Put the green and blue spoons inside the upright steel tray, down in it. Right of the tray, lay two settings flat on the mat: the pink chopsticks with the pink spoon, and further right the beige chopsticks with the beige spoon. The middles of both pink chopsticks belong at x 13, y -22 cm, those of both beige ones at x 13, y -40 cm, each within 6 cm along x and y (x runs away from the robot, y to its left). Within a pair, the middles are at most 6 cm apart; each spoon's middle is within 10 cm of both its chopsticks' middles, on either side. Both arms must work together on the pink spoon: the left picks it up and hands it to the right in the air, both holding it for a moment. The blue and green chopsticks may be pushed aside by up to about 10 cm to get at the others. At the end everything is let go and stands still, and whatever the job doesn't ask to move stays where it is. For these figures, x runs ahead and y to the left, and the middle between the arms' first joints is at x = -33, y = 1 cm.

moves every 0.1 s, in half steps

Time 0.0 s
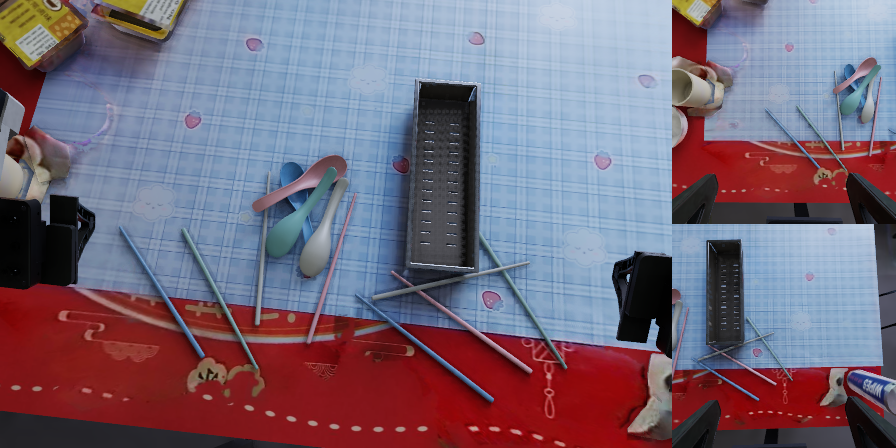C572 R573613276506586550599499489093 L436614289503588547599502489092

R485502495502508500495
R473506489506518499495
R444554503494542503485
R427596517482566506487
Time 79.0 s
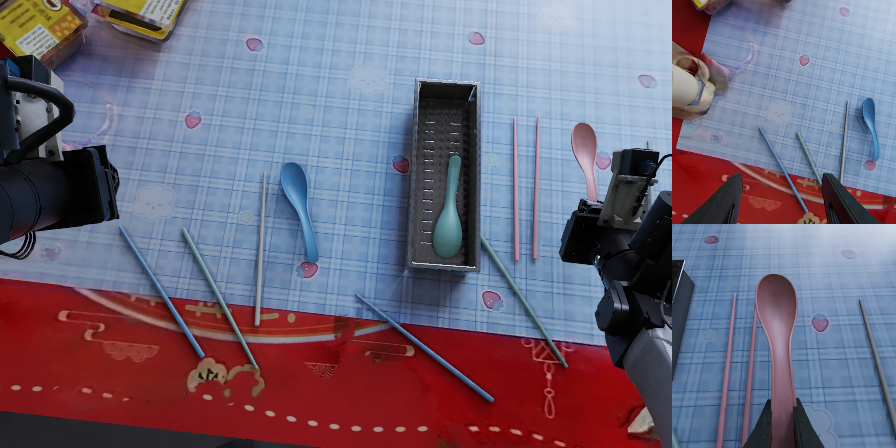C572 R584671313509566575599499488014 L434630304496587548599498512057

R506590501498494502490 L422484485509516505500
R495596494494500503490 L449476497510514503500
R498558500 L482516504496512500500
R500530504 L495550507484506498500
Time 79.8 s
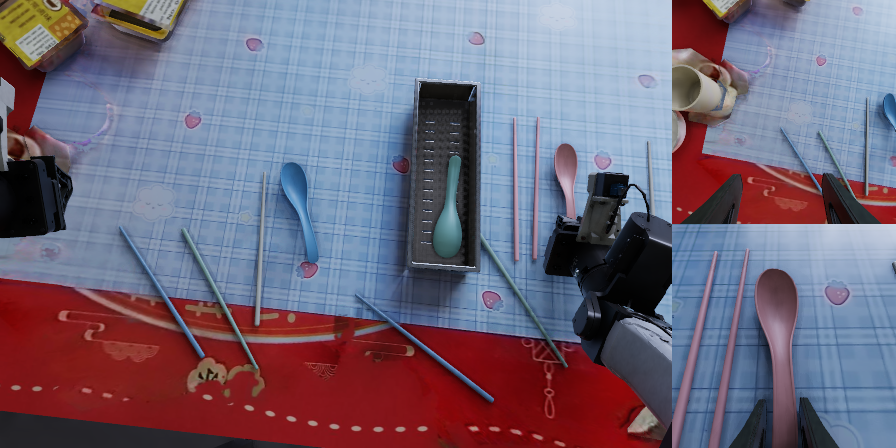C572 R584687312507567574600500490026 L425629303496587549600501507057

L500532502490500497500
L498532502490500497500
L498532502490500497500
L500532502490500497500
L500532502490500497500
L500532502490500497500
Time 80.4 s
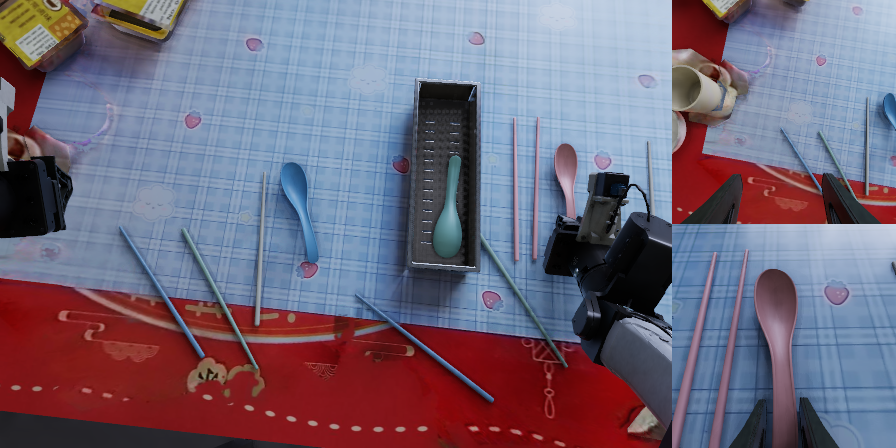C572 R584687312508567574599500489026 L425629303496587549600501506057

L500532502490500497500
L500532502490500497500
L500532502490500497500
L500528502492498497500
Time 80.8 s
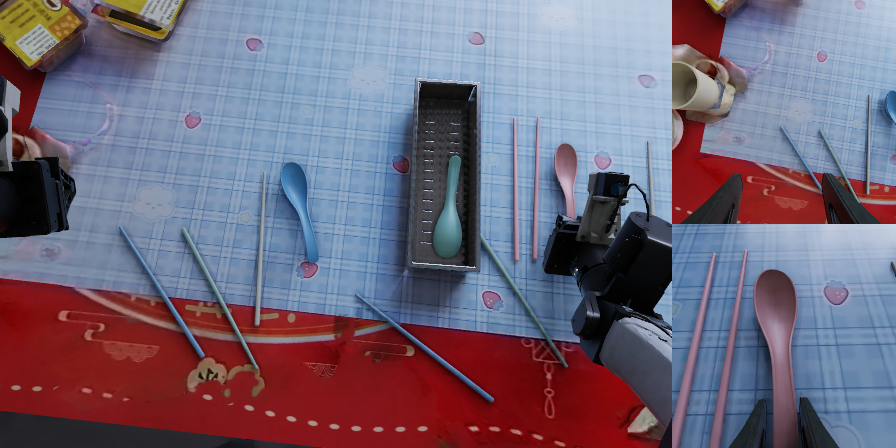C572 R584687312508567574599500489026 L425632303497588547600500506057

L500518502
L500506502
hold
hold
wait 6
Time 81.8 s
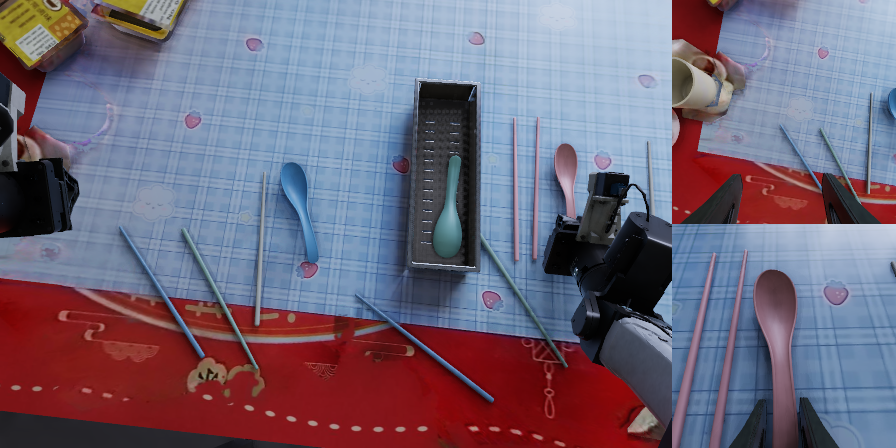C572 R584687312508567574599500489026 L425633303497589546600500507057

R505452514508500497500
R511400529518500494500
R509364527518500494500
R511330531521498492500
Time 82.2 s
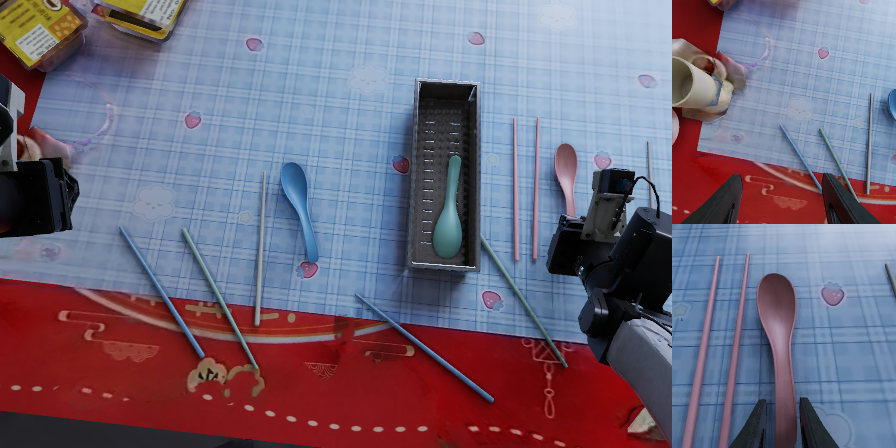C572 R584681311508569572599501489026 L425633303497589546600500507057

R485336530519496492500
R458362526514494495500
R404404521502488498500
R369428518494488501500
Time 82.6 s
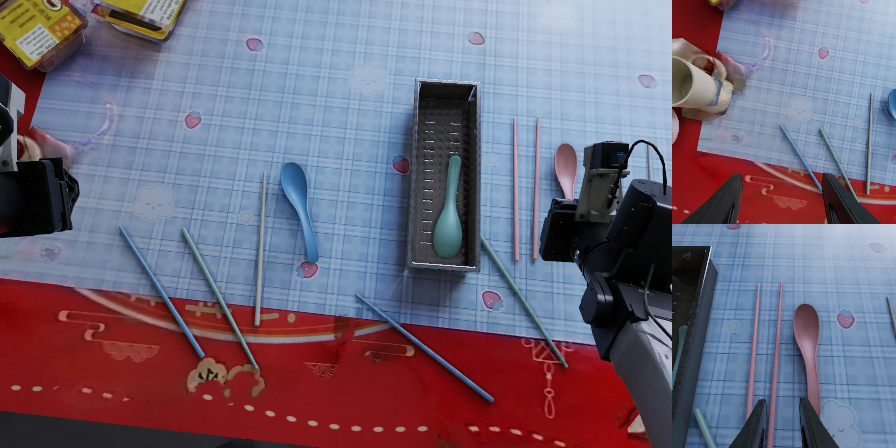C572 R572669312503573569600500496026 L425633303497589546600500507057

R345456519486486501500
R343472519480490502500
R343472521480492500500
R343474521480494500500
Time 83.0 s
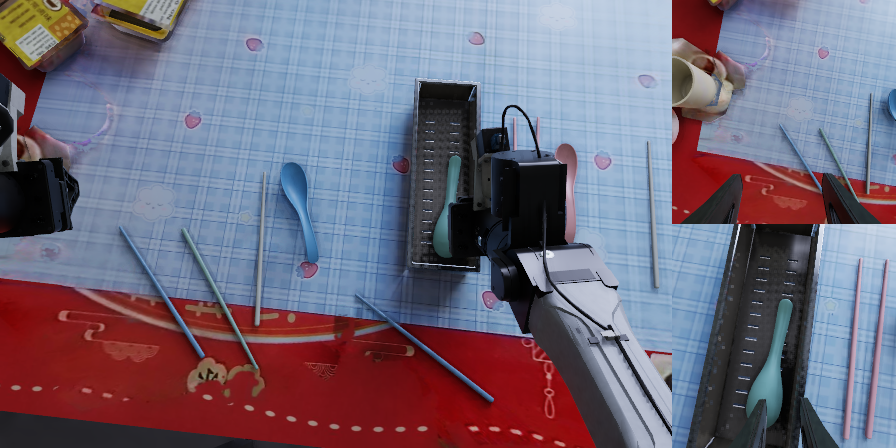C572 R542671311495585552600499510026 L425633303497589546600500507057

R341466521482494500505
R339462523484496502505
R335462522486494501500
R333466520484494502500
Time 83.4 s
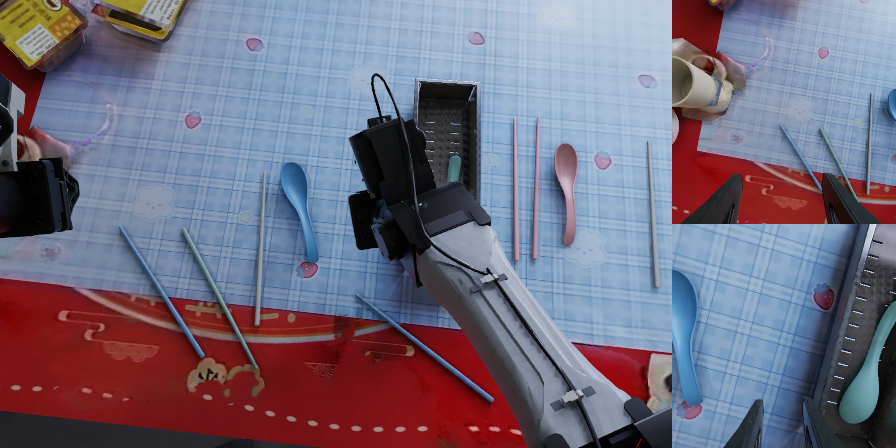C572 R513671310494593536598498520030 L425633303497589546600500507057

R341474515484494505500
R349480514485494509500
R391484512489496509500
R421482514495500511500
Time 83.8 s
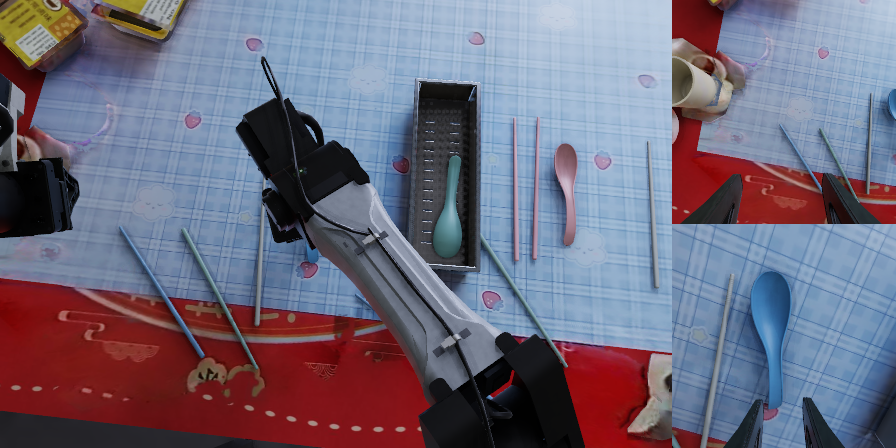C572 R491673310494597524597499526030 L425633303497589546600500507057

R467490507499504506500
R496498504500504500500
R504494504
R505492506
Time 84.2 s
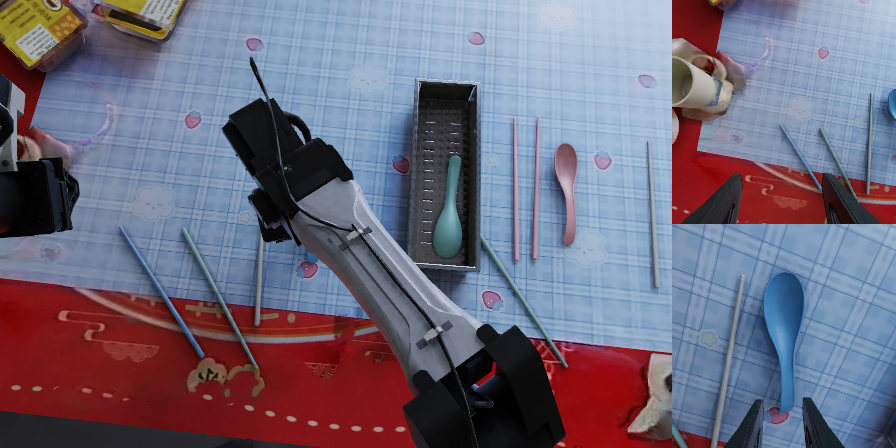C572 R489674310495597523597500525030 L425633303497589546600500507057

R502492504
R502490504
R502490504
R502490504
R502490504
R502490504
R502490504
R502490504
R501490506
R501490506
R501490506
R503504514502498504500
R508516519501496506500
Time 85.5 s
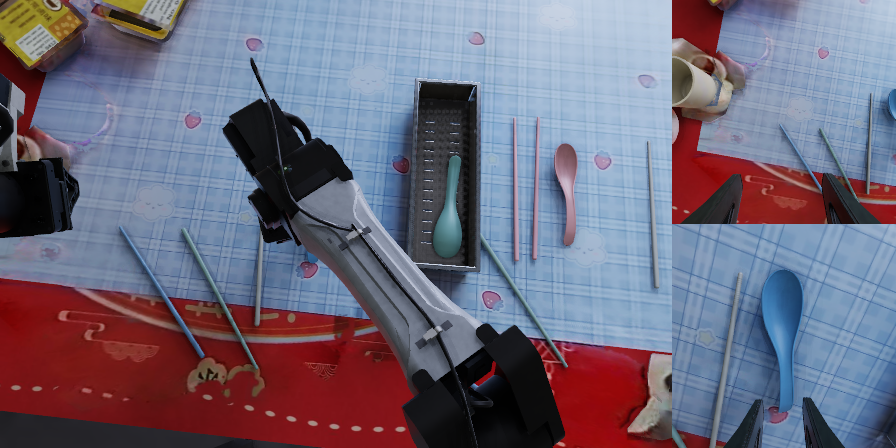C572 R489674310495597523597499525030 L425633303497589546600500507057

R506536518499494506500
R509554511496492504500
R504556504498494500500
R498548496500496498500
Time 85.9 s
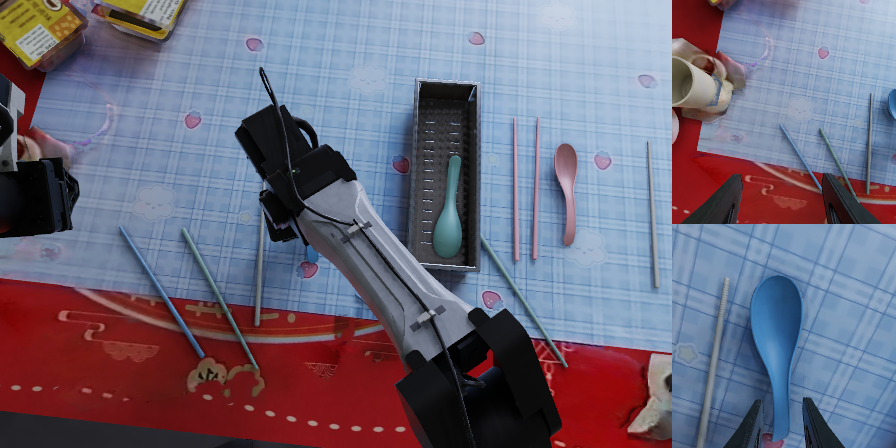C572 R490681312494597523597500526030 L425633303497589546600500507057

R496542496
R498542498
R500534498
R500526498
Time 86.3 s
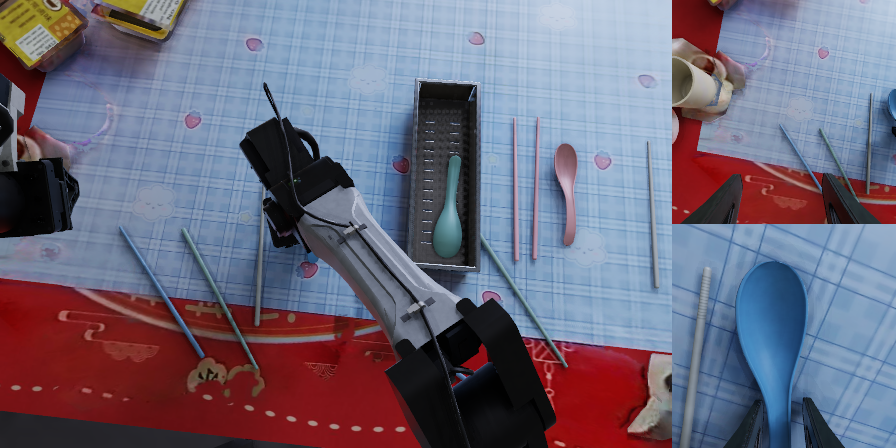C572 R490687312494597523597500526030 L425633303497589546600500507057

R493492509504498502469
R486466517509498505469
R486460519511498507484
R484452520511498507484
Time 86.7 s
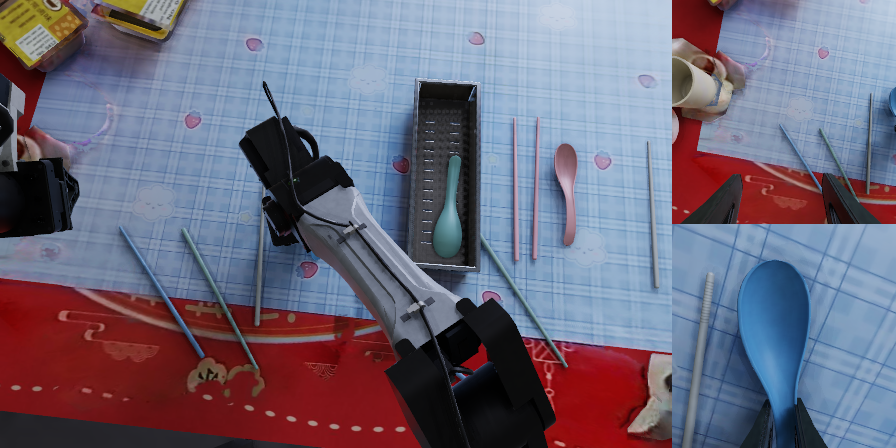C572 R490686313494597524597500526017 L425633303497589546600500507057

R486436517513498507484
R486416517513498509490
R487388513513498509490
R489360511515498509490
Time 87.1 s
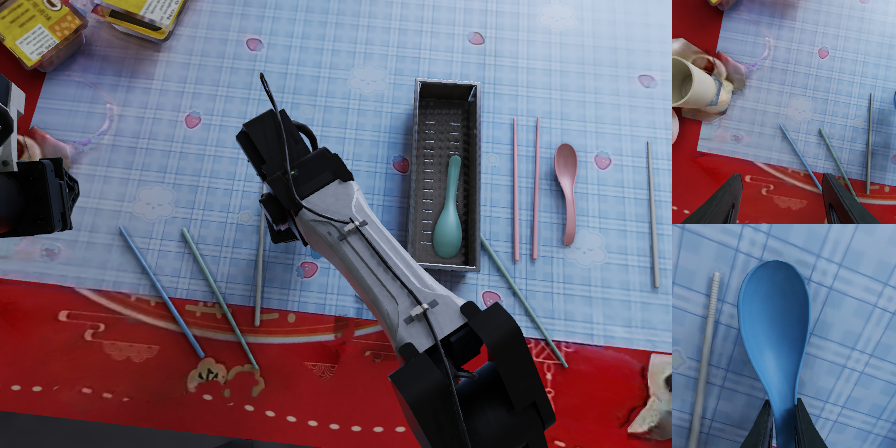C572 R491682312495597522597499526017 L425633303497589546600500507057

R487346513517498510490
R485344515519498512490
R487396515513498509490
R489450511507498505490
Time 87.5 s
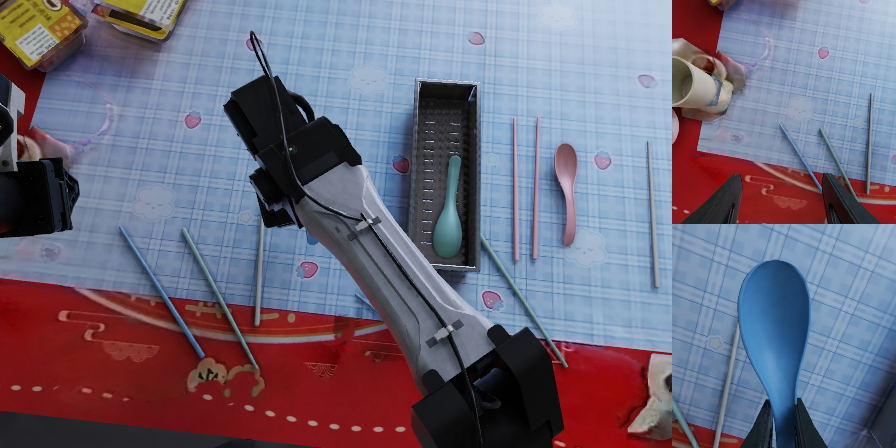C572 R490667313494597524597500526017 L425633303497589546600500507057

R496488500502498502490
R501508494498498498490
R501508494
R499508494
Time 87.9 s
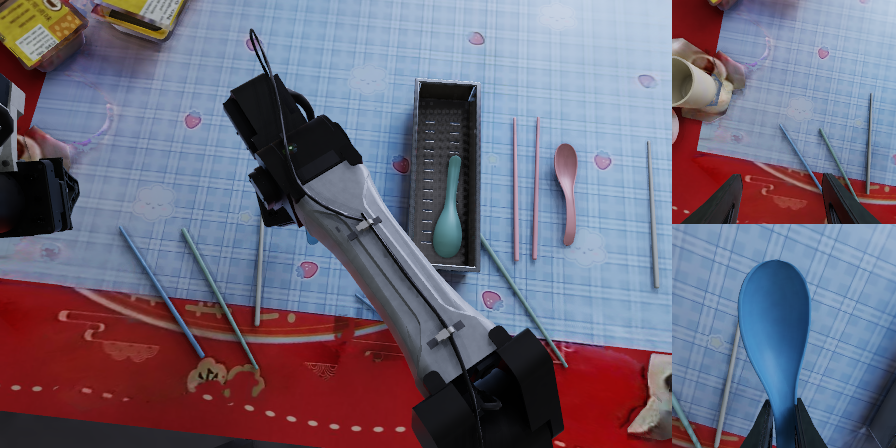C572 R490667313494597524597500526017 L425633303497589546600500507057

R499506494
R500506496
R500504496
R498502496
R498502496
R498502496
R498502496
R498502496
hold
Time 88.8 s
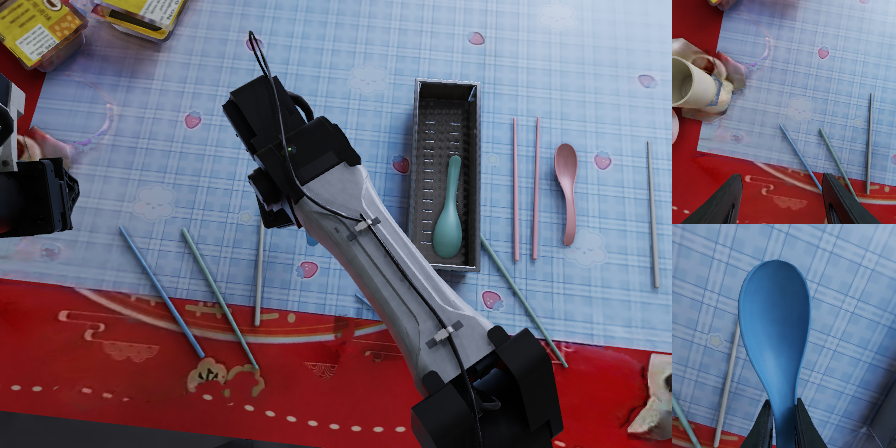C572 R490667312494597523597500526017 L425633303497589546600500507057

hold
hold
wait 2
R521478512505502506490
R544456524507504511490
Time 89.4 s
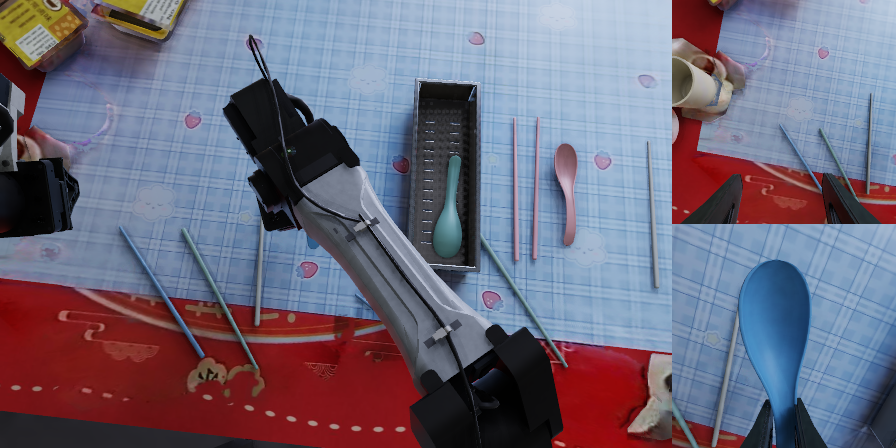C572 R491669312495597522596499527017 L425633303497589546600500507057

R591462548507514511490
R631462572507524511490
R655464590509530509490
R658466597509530507490
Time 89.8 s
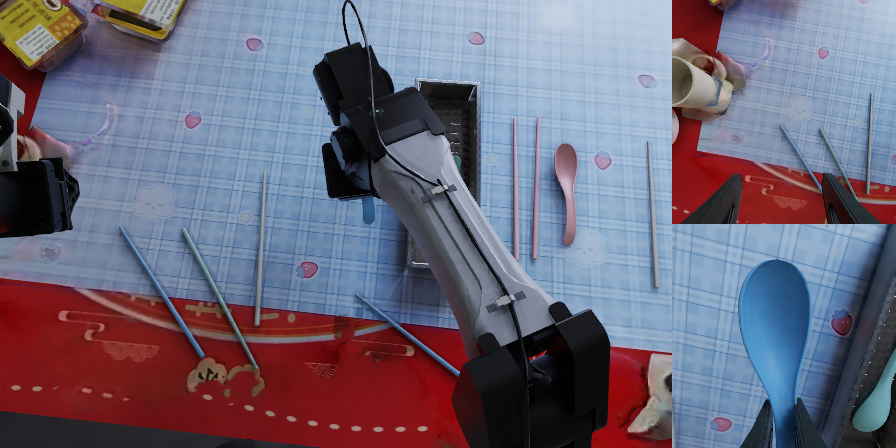C572 R513668322497597523599500511017 L425633303497589546600500507057

R645470593509528507490
R639482585507526505490
R610534554500520502490
R586572534496514500490
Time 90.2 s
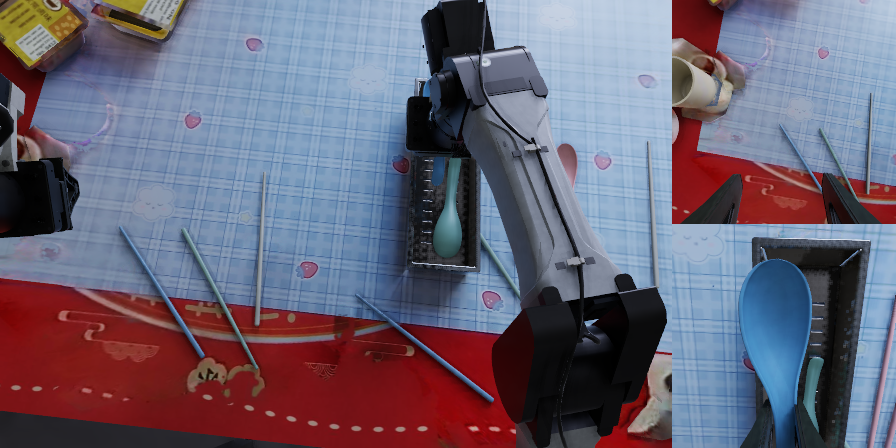C572 R537669335501597526600500495017 L425633303497589546600500507057

R544586518498508500490
R516592502496504498490
R500570496
R494546499
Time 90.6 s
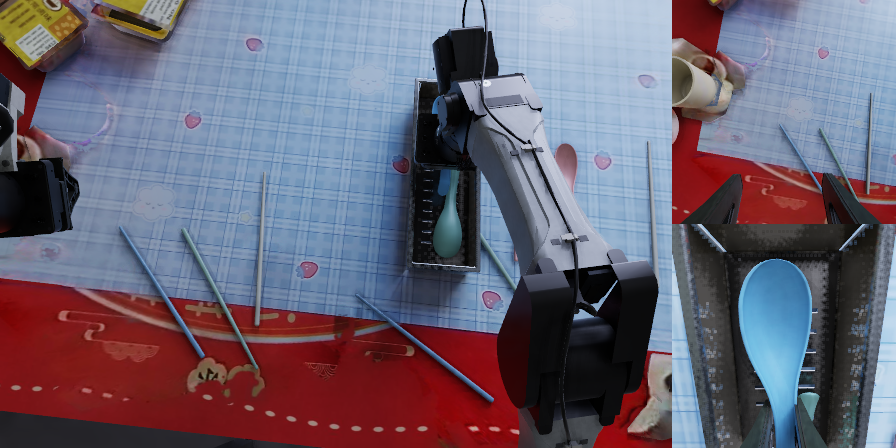C572 R540683335503597524600499493017 L425633303497589546600500507057

R494522503500500500514
R494512505500500502513
R498508504500502502510
R498506504
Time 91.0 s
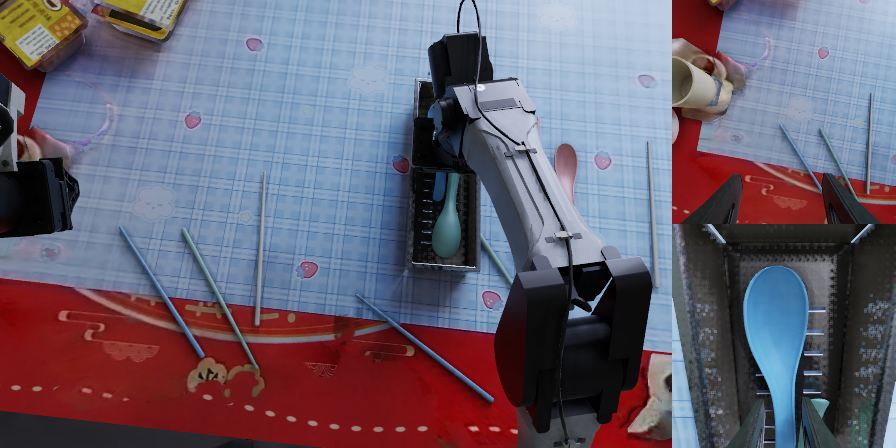C572 R539684335503597523600499493028 L425633303497589546600500507057

R498506504
R498506504
R498506504
R500506504
R500506504
R498506504
R498506504
R498506504
R500506504
R498506504
R500506502
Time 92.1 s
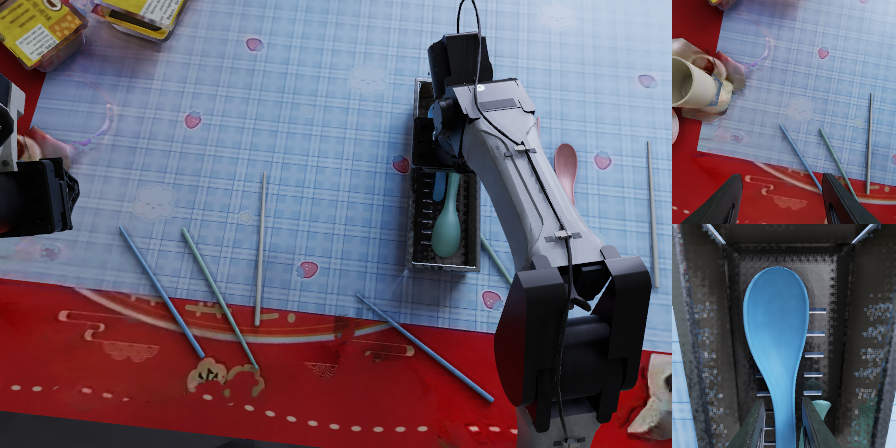C572 R539685335503597523600499493028 L425633303497589546600500507057

R500504504
R500504502
R500504502
R500502502
hold
hold
hold
R500502504
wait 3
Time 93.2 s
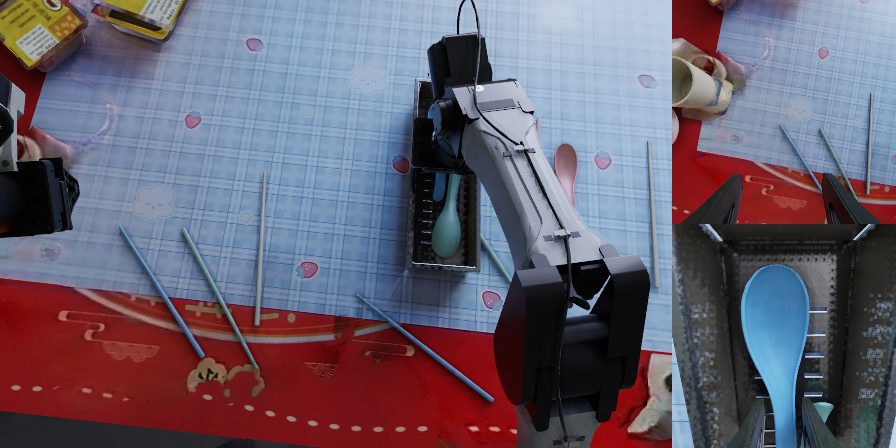C572 R539685335503597523600499492028 L425633303497589546600500507057

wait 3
R498498504
R498496502
R497446512510500501500
R496396520520500502500
R495368513518500502500
R494348499518498502500
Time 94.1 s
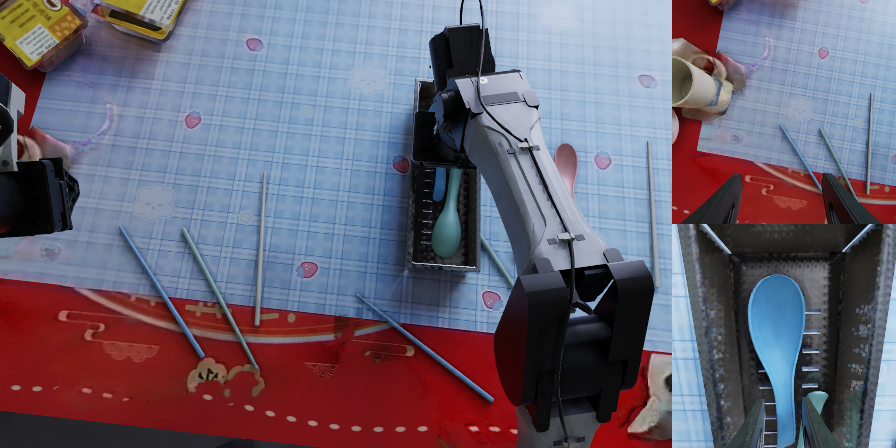C572 R539679335503597523600499492028 L425633303497589546600500507058

R472372477512498503500
R449406455506498501500
R406438437502496502500
R378460425500496502500
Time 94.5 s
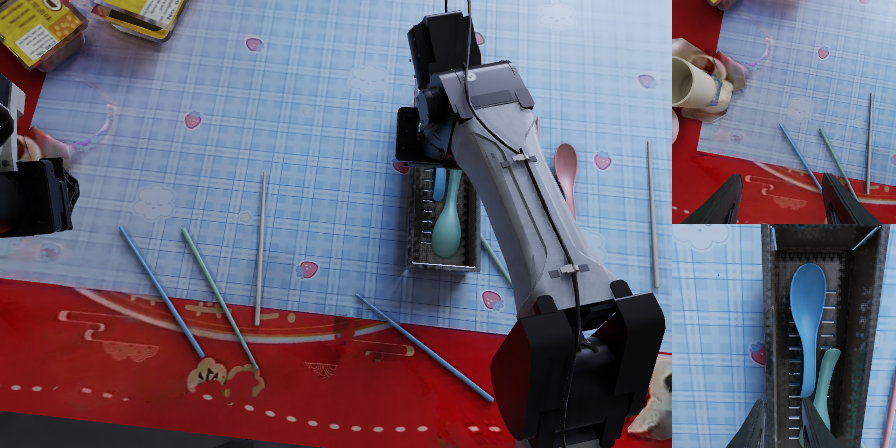C572 R529670329500597525600501495028 L425633303497589546600500507058

R367468412498498502500
R371468406498500500500
R371470416498502500500
R367474430
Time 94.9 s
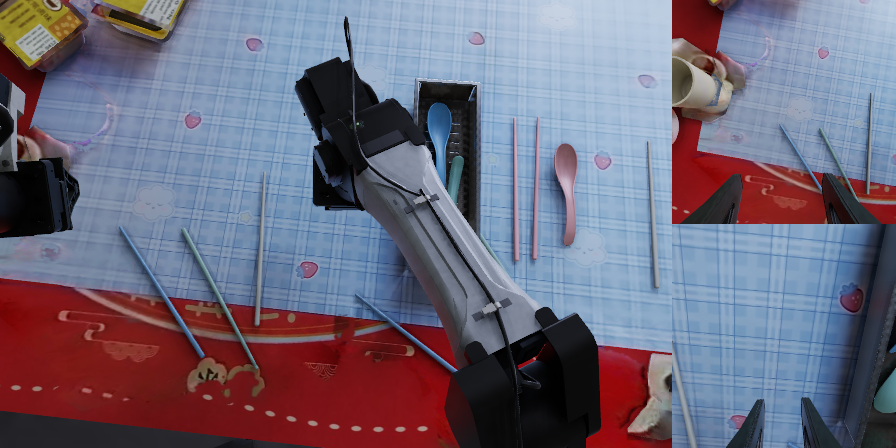C572 R504670315499598519600501500028 L425633303497589546600500507058

R367478432502504500495
R365482432502506502495
R382508437
R395524448500506500500
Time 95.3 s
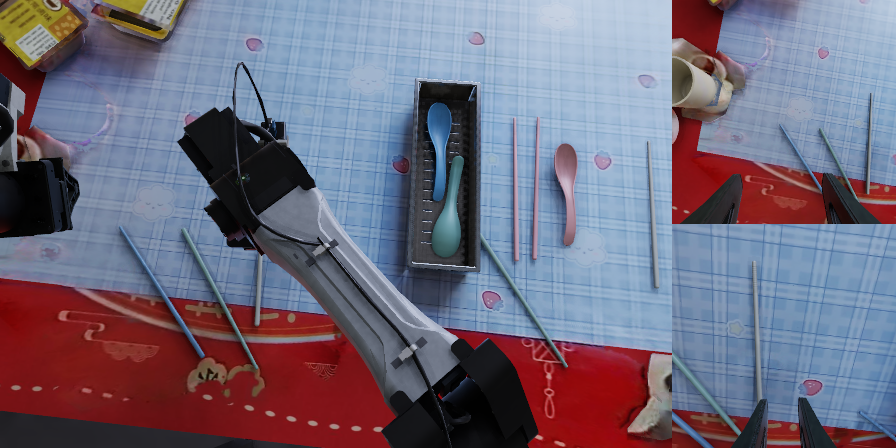C572 R480670303497598519600503502024 L425633303497589546600500507058

R430522464500506500500
R458512480502506498500
R489510487502506496500
R509514489499506492500
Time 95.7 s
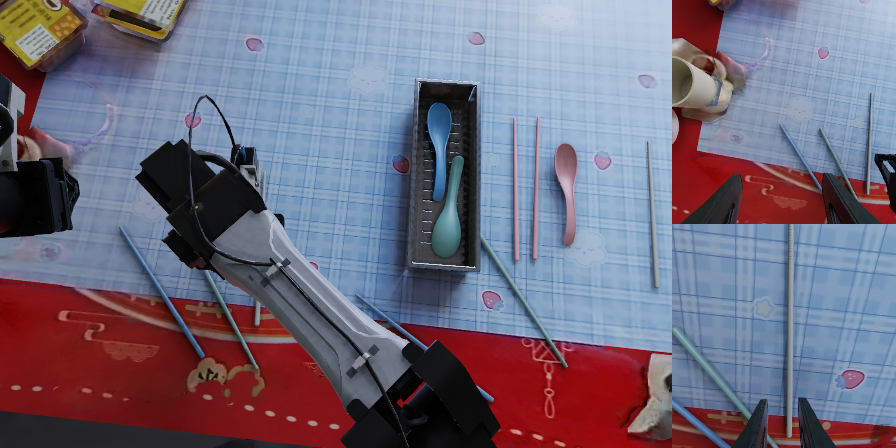C572 R473675298497599516600502501024 L425633303497589546600500507058

R513512491499504492500
R513510491499502492500
R509506493499500494500
R508504495499500494500
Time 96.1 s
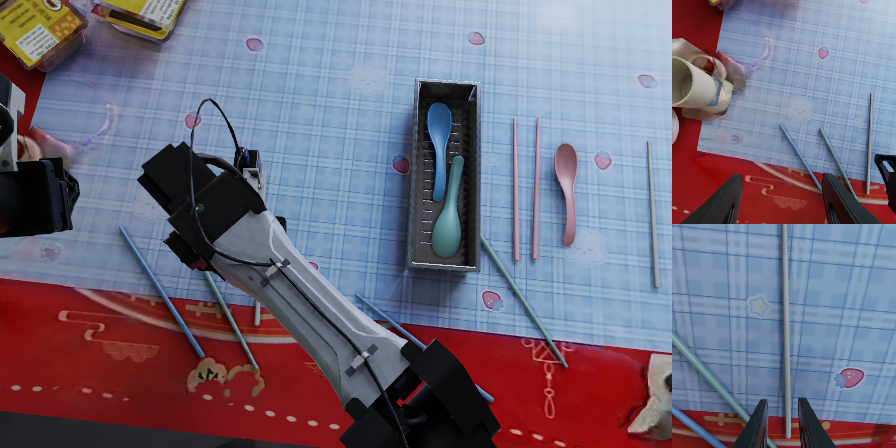C572 R473676297499599516600502499024 L425633303497589546600500507058

R508504495501498494500
R508504495501498494500
R508502495501498494500
R508502495501498494500
R508502495501498494500
R508502495
R508502495501498494500
R506502495
R504500496
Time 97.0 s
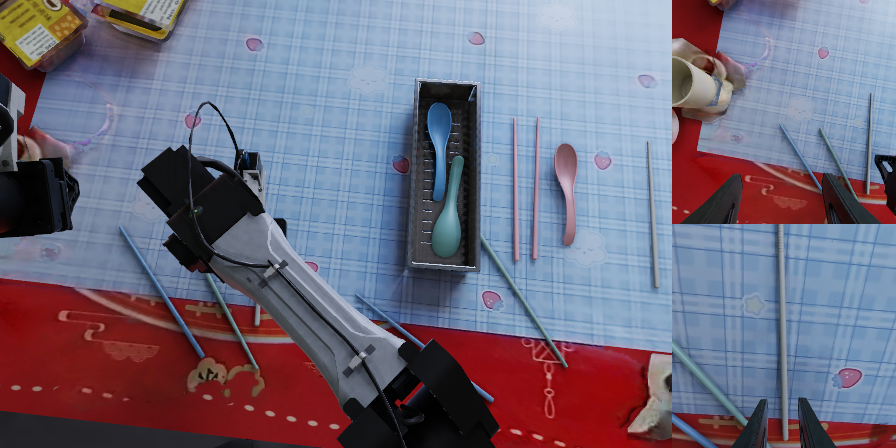C572 R474677297501599516600500499024 L425633303497589546600500507058

R504498498
R504498498
R502496500
R502496500
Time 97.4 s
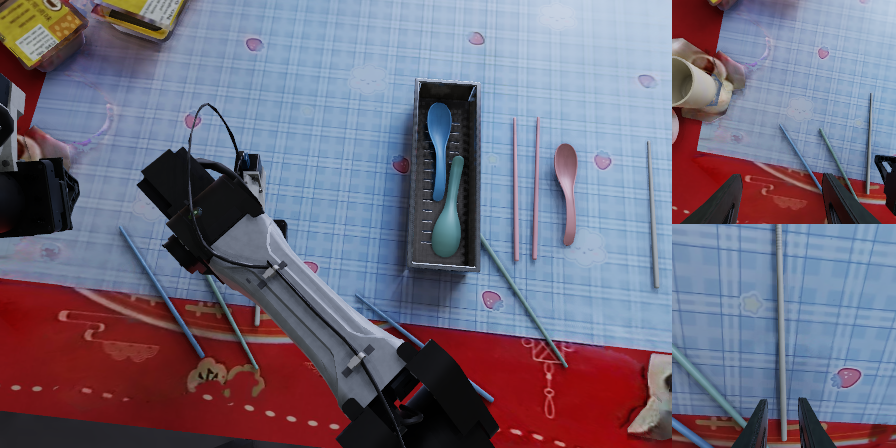C572 R474677297501599516600499499024 L425633303497589546600500507058

R500494500
R500494500
R502494500
R502494500
R500494500
R500514498498496500500
R498532498498492500500
R498544496498492500500
R500546496498494500500
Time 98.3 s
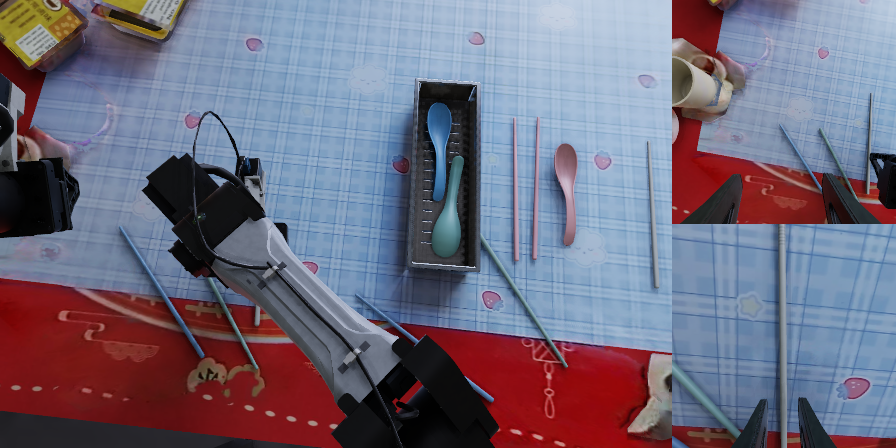C572 R474681297501599517600499501024 L425633303497589546600500507058

R500544496498498500500
R502544498498502498500
R502532498
R500524498
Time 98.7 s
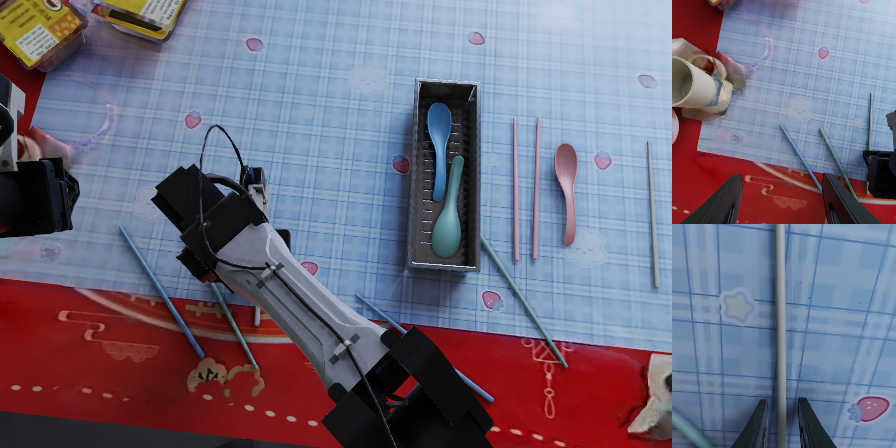C572 R474687296501599516600498501024 L425633303497589546600500507058

R491492507504500504476
R483470516507500509476
R485466513507500507495
R485462515507500509500
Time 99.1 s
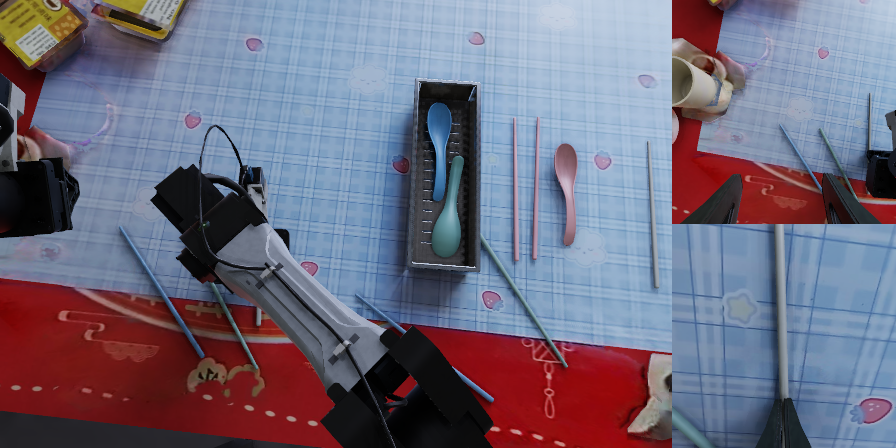C572 R474687297501599516600499501004 L425633303497589546600500507058

R485438515509500511500
R485416513511500511500
R487386513511500511497
R489364511511500513497
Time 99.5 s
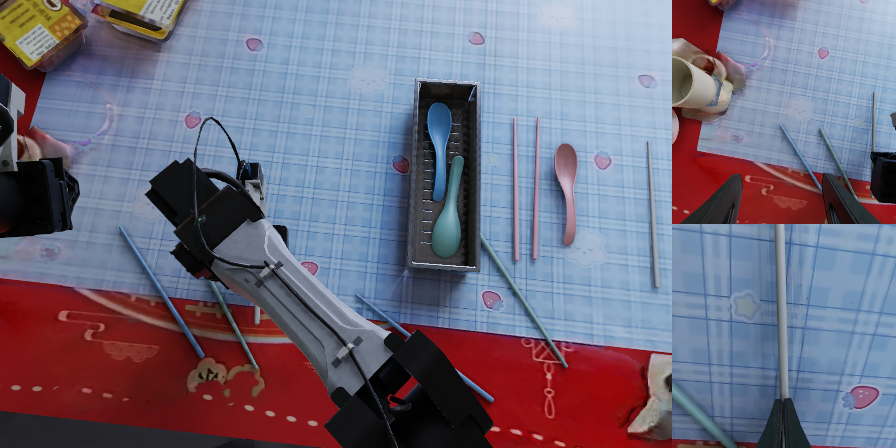C572 R474682297502599516600498501004 L425633303497589546600500507058

R487376513509500511497
R489400511507500507497
R491426509507500507497
R491450509505500508497
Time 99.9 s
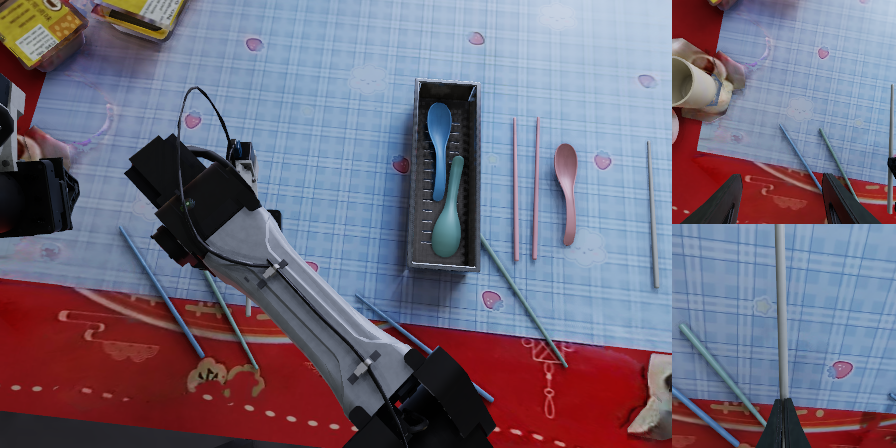C572 R473670297500599517600500501004 L425633303497589546600500507058

R500478500500500502497
R504496498498500500497
hold
R504500496
R504498496
R504498496
R504498496
R504498496
R504498496
R504498496
R504498496
R504498496
R504498496
R504498496
R504498496
R524478500501500506497
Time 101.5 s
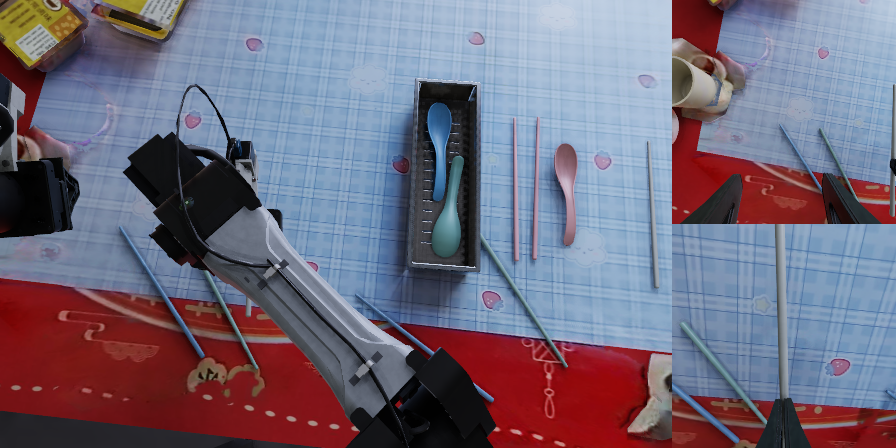C572 R473669297501599517600499501004 L425633303497589546600500507058

R547460506501500512497
R591452511503500512497
R627438524507502515497
R657444525509502511497
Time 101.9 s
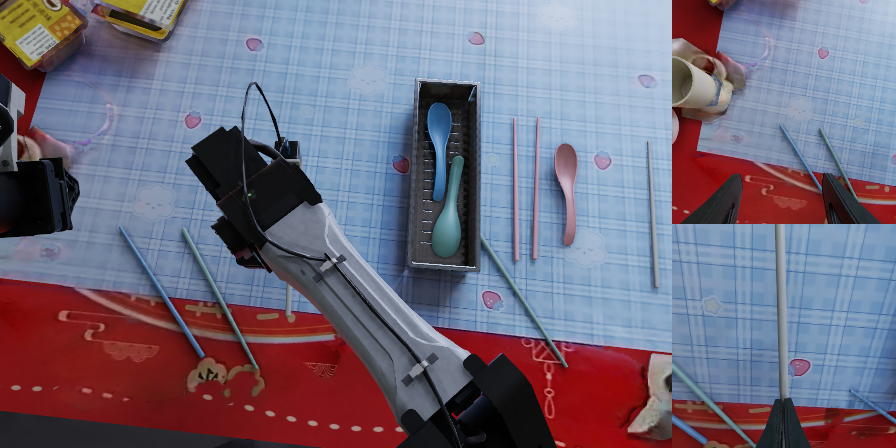C572 R490669298500599515600500498004 L425633303497589546600500507058

R665460523509498509497
R664470517507496505497
R662474515507494505497
R660472517507492505497
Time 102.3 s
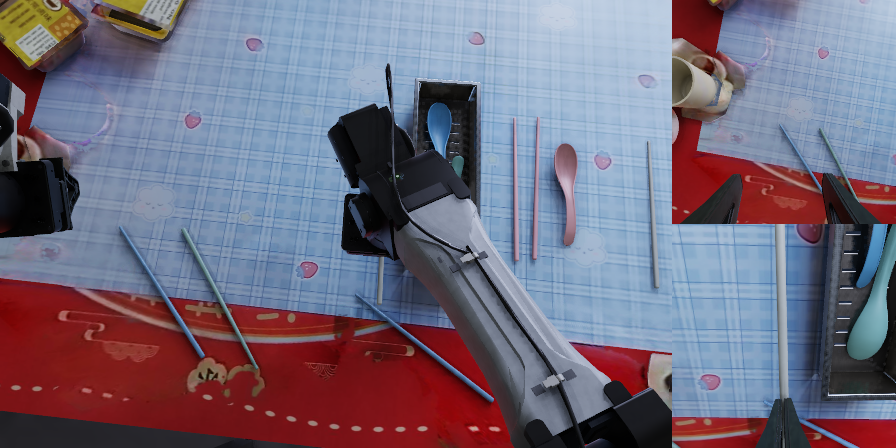C572 R520669301501599516600500492004 L425633303497589546600500507058

R661470519509490505497
R661472519509490505497
R658472517509490505497
R659476525509490505497
